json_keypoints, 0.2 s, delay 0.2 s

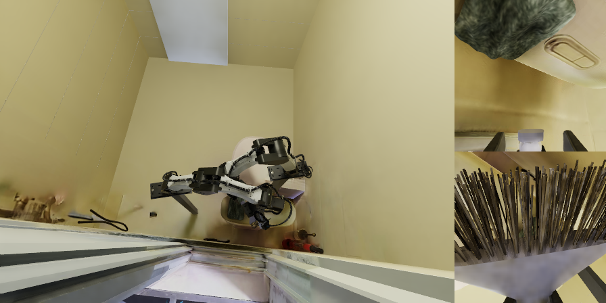R 172 67 28, 11 -19 -98, 37 -90 21, 21. L 111 38 14, 56 26 -79, -45 89 -3, 44. Camera 296 -63 1189, -36 5 -93, 15 99 0
{"right": {"points": [158.2, 89.4, 145.3, 164.1, 85.5, 23.8, 179.1, 48.8, 32.5]}, "left": {"points": [43.7, 7.3, 108.1, 96.8, 66.8, 12.9, 125.6, 9.3, 14.8]}}

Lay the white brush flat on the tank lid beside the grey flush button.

{"right": {"points": [158.2, 89.3, 145.2, 167.9, 76.0, 25.9, 175.3, 58.0, 30.1]}, "left": {"points": [48.9, 9.3, 100.2, 105.8, 67.1, 6.1, 133.3, 9.4, 9.1]}}
